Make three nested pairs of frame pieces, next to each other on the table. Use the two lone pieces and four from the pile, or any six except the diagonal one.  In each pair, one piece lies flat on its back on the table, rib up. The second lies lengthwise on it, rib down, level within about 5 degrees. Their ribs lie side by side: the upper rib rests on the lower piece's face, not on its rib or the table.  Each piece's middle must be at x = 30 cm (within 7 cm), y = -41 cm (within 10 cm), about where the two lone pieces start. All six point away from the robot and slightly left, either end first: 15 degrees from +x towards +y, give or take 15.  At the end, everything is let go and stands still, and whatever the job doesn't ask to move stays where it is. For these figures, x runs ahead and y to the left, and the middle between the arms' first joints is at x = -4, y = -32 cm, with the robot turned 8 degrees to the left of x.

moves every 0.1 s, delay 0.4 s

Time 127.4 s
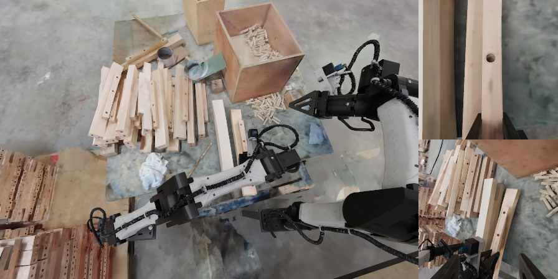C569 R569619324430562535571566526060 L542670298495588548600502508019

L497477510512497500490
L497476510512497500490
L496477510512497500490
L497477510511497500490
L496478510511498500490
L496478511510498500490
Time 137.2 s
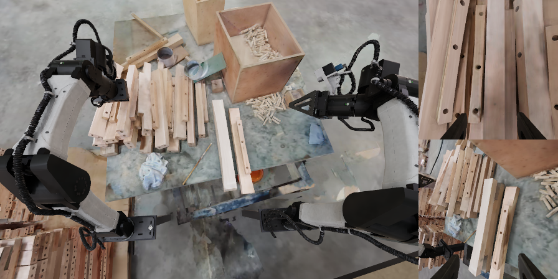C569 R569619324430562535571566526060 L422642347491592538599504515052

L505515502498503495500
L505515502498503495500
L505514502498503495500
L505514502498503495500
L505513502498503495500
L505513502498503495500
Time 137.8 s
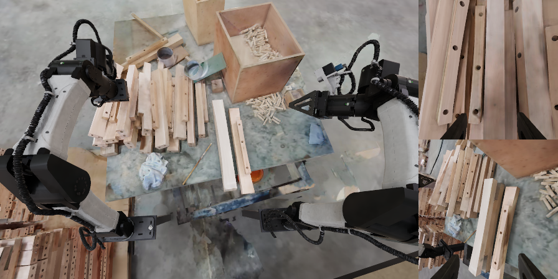C569 R569619324430562535571566526060 L422642347491592538599504514052

L505513502498503495500
L505513502498503495500
L505513502498503495500
L504513502498503495500
L503510501498502496500
L502504501
L502501501
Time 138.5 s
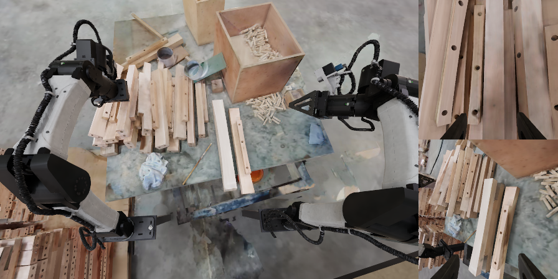C569 R569619324430562535571566526060 L422643347493592538599502513052

hold
hold
hold
L501502501
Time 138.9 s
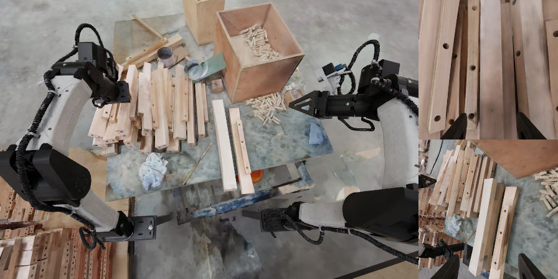C569 R569619324430562535571566526060 L423646347496593536599500512052

L500503502
L499508504
L498513505
R500500500500500500534 L498518507
R500500500500500500534 L498520508
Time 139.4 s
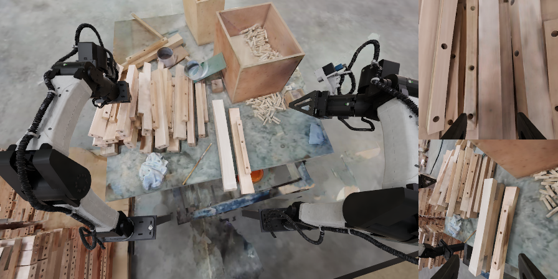C569 R569619324430562535571566526060 L423646347496593537599499512052

R500500500500500500518 L499518509
L499516509
L499512507
L499510506
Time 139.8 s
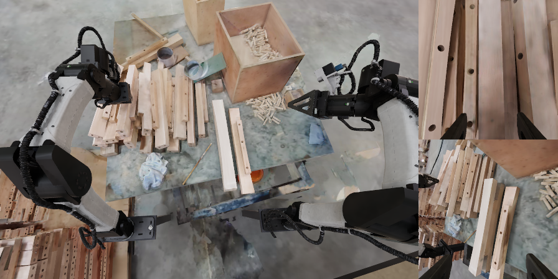C569 R569619324430562535571566526093 L422651349496593536599499512052

L500506504501500500460
L500504503501500500460
L500502501501500500466
L500502500500500501473
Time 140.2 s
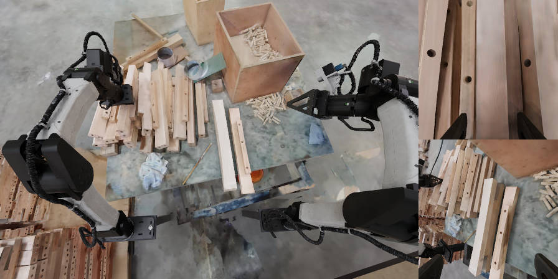C569 R569619324430562535571566526093 L422655351496593536599499512052

L500502500500500501473
L500502500500500501473
R498499500 L498499499
R496499500 L497497498
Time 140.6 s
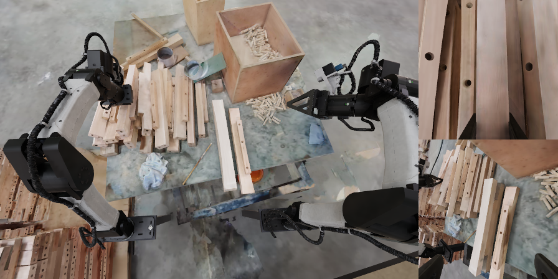C569 R569619324430562535571566526093 L422656352496593537599499512028

R489497501499500500500 L495495497
R483496501 L493493496
R474494500498501500500 L493489496
R471492501 L494485495
R471491501500504499500 L495474493
R471490501500505499500 L496463491
R474491502500505499500 L497449487501498500490
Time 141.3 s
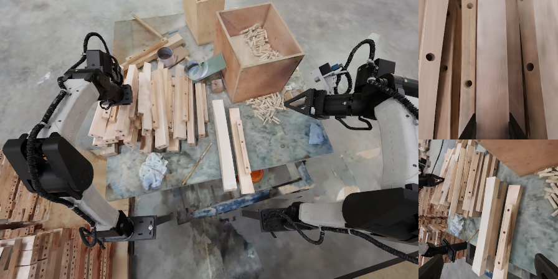C569 R565619324428562532569568525093 L421656351497593537599499511028

R476492504500506498500 L499440485503498498490
R483495504500505498500 L501442488505499498490
R484495505501505498500 L506436485509498495490
R484494505502505499500 L511431481511498493490
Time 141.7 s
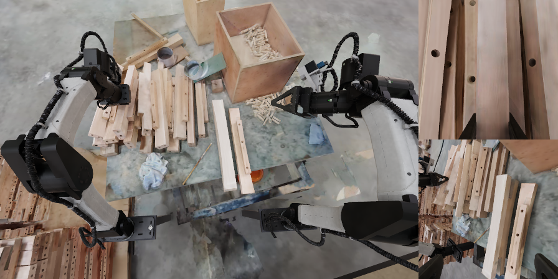C569 R554617324428562530569569523093 L421653349497594533599499511028

R483493504502505499500 L514425479513498491490
R489493503503504499500 L511431485514498493490
R489493504503504498500 L517434486515497492490
R487493504504504498500 L524437483515496490490
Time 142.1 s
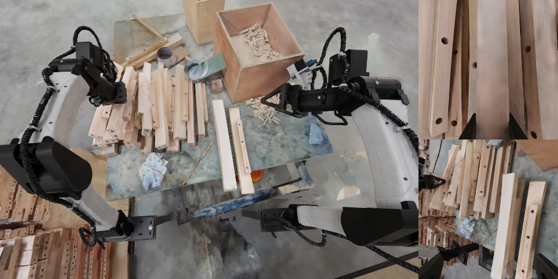C569 R548616324428563529569569519093 L421648346499596529599497512028

R482492504504503498500 L531437479515496488490
R481490505504504499500 L538440476515497486490
R482490506504505499500 L546447475514498485490
R482489508505505499500 L549454475513498484490
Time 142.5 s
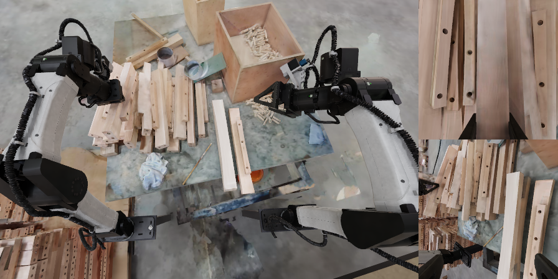C569 R542616324429564528570570516093 L424637340506594534599489513028

R489489508505504499500 L536462483511498488490
R489488509506504500500 L535464487513497488490
R487488510506504500500 L538463489515496487490
R481487510506504500500 L544462486516496485490
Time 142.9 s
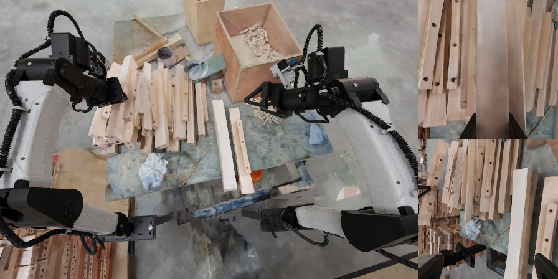C569 R535616323429565527570570515093 L435627333515590540596478514028

R485487510506504500500 L537459492517498487490
R486487512506504500500 L537457496518497486490
R485487514506505500500 L539460497519496485490
R481487515506504500500 L545463494519496484490
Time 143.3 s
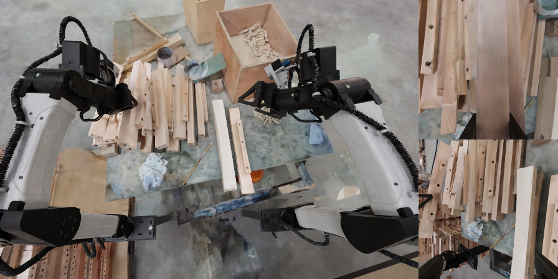C569 R531616323430566527570570513093 L445627327521589540594470517028

R485489515506504500500 L537463496518497487490
R485491516505504500500 L537460499519496486490
R484491516505505500500 L537460502520494485490
R479490516505504500500 L543463500520494483490
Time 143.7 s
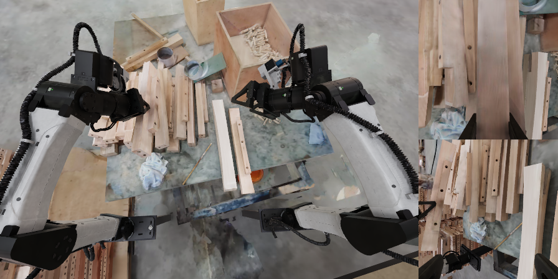C569 R526615322430566527571570512093 L456626323528585544591461517028

R484490516506504501500 L534461501519495486490
R484491517506504501500 L534460504520494485490
R484492517506505501500 L534460506522493483490
R479492517506504501500 L540462505522492482490
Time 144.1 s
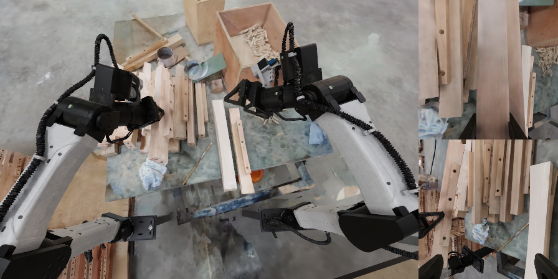C569 R521615323431567526571570510093 L468627319535581547587453516028

R483491516506504501500 L533459506521494484490
R483492518506504501500 L531456510521493483490
R484492518506505501500 L527455512522492482490
R482494518506504501500 L526456512522492482490
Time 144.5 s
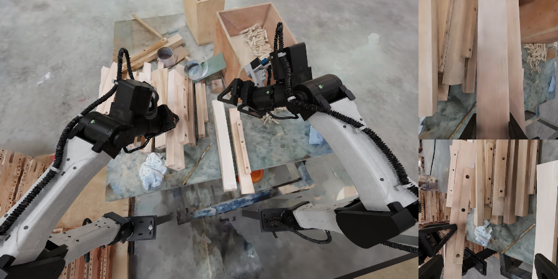C569 R516616323431567526571570509093 L479631315540577549583447515028

R483494517506504501500 L526455509521493483490
R484494518507504502500 L522450511520494483490
R485494518507504502500 L517448513520494484490
R486494518507504502500 L513449514519494485490
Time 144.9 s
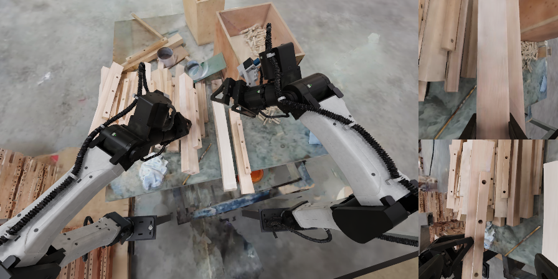C569 R512617324431568526572570507093 L488634313544573553580441515028

R487495518507503501500 L511451513518494486490
R488495517507503501500 L511453511517495487490
R488495517507503501500 L509452511517496488490
R488494517507503502500 L507453511516496489490
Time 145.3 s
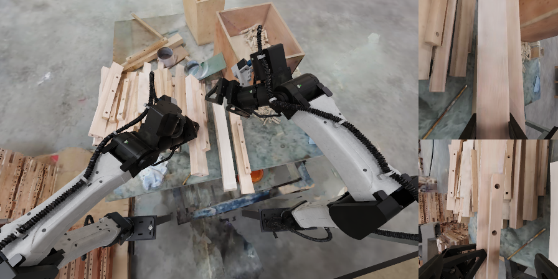C569 R508618325431568526571570506093 L493634313546569556576437514028

R489493516507503502500 L505453511516496489490
R491492515507503502500 L505453511516496489490
R493491514507503501500 L505453511516496489490
R494491513507503501500 L505453510516496489490
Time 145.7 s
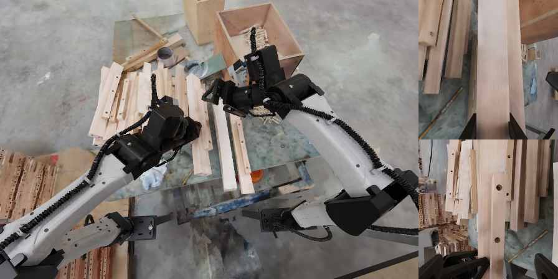C569 R506621326432568526572569506093 L494634313547567557575435514028

R494491513507503501500 L505453510515496489490
R494491513507502501500 L505453510515496489490
R495491513507502502500 L505453510515497490490
R495491513507502502500 L505453510515497490490
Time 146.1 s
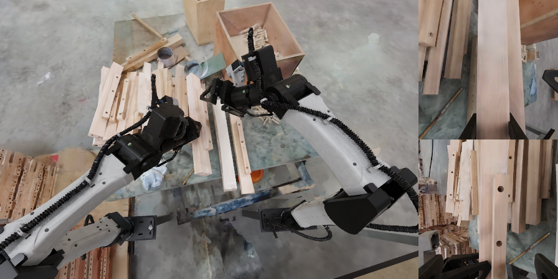C569 R506621327432568526572570506093 L494634313547567558575435514028

R495491513507502502500 L505453510515497490490
R495491512506502501500 L505452510516497490490
R495492512506502501500 L505453510515497490490
R495492512506502501500 L505453510515497490490
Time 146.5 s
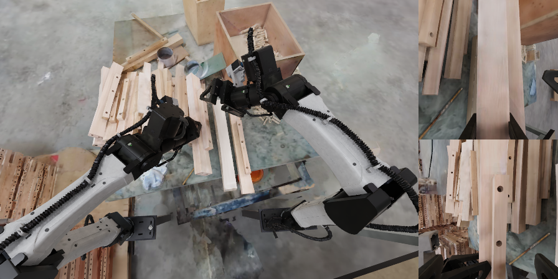C569 R505621327432568527572570506093 L494634313547567558575435514028

R495491512506502501500 L505452510515497490490
R495491512506502501500 L505453510515497490490
R495491512506502501500 L505452510516497490490
R496491511506502501500 L505453510515497490490
R496491511506502501500 L505453510515497490490
R496492510506502501500 L505453510515497490490
R496492509505502501500 L505453510515497490490
R496492509505502501500 L505453510515497490490
R496492509505502501500 L505454509515497490490
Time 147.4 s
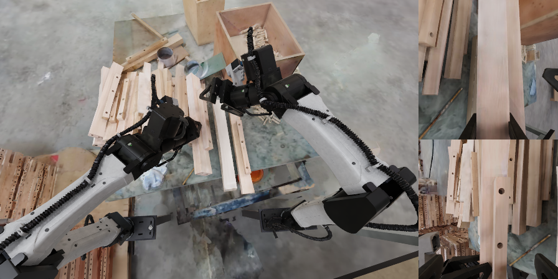C569 R505621328432568527572570506093 L494634313547567558575435514028

R496493508505502501500 L506458509514498490490
R496493508505502501500 L506467508510498492490
R496493508505502501500 L505478508507499494490
R496493508505501501500 L505483506505499496490
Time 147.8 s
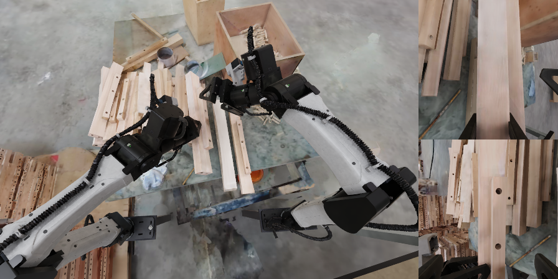C569 R505620328432568528571570506093 L494632314547564560574434513028

R496493508505501501500 L505483506505499496490
R495492508505502502500 L505483506505499496490
R493492509506502502500 L505483506505500496490
R489491510507502502500 L505483506505500496490
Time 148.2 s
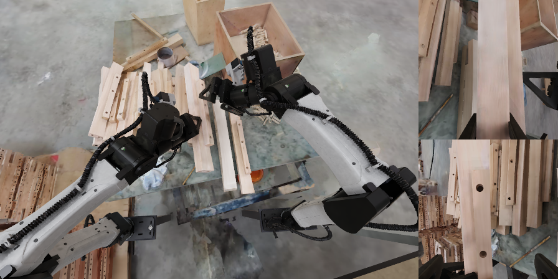C569 R505620328432568528571570507093 L495627314549559565571430510028

R485490510508502503500 L505483506505500496490
R481494513508503503500 L504483506505500496490
R478498516508503503500 L505483506505500496490
R478506518507503502500 L505483506505500496490
R478511519506503501500 L505483506505500496490
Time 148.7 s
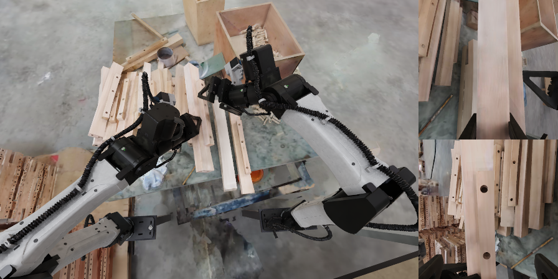C569 R503619328431566529571570508093 L495627314549559565571430510028

R480512519505503501500 L505483506505500496490
R481512517505503501500 L505483506505500496490
R485508515505503502460 L505483506505500496490
R487504513505503502460 L504485506505500496490
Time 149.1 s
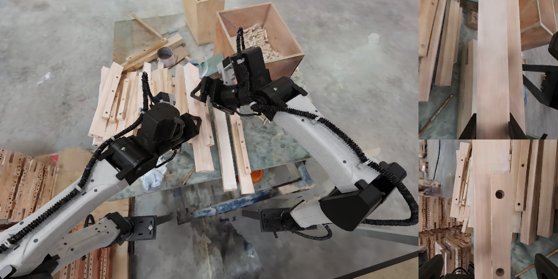C569 R497621330430564531570571511093 L495627314549559565571430510028

R492501511505503502460 L503489504504500497490
R494502510504503501460 L501494502
R496502508503503500460 L500497501
R499505508502503500461 L500497501
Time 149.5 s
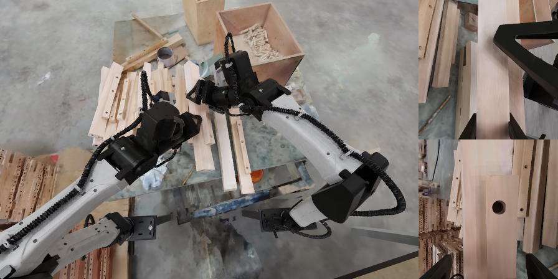C569 R492625333430564532570571511054 L495624315550556566570429508028

R499504508502503500461 L500498501
R499504508502503500461 L500498500
R499504508502503500490
R499504508502503500490 L500500500500500500490
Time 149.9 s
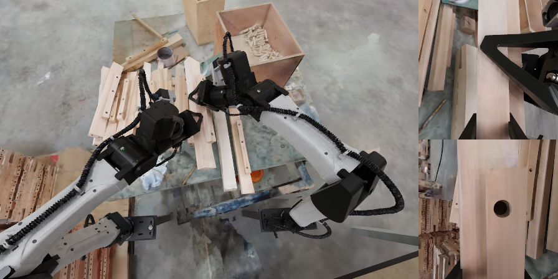C569 R491624333429563532569571512041 L496623316550555567569428507028

R499504508502503500490 L499502499499500500533
R499504508502503500490 L498504498499500501533
R499504507502503500490 L495503493498500502528
R498495503503501502490 L490511486494500504500
R503494501503500500490 L483504478494501505500
R509495499503499498490 L477499470493502506500
R523498495503499493490 L469498471491503509500
